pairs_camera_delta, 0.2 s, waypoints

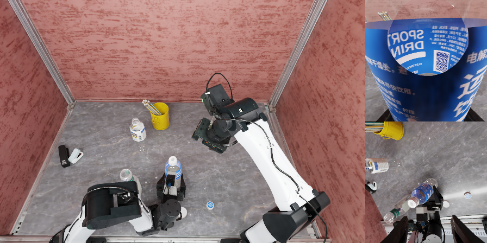R 68 69 698, -29 36 89, 86 51 7, 54. L -37 225 867, 11 -70 71, 99 10 -5, 62. Camera 886, 1 -63 -77

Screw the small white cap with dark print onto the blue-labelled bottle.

R: position x=+0 y=+0 z=+3 rotation rx=-0.3 ry=+0.3 rz=+0.2 grip=+1 | L: position x=+0 y=+1 z=+0 rotation rx=-0.2 ry=+0.3 rz=+0.5 grip=-41
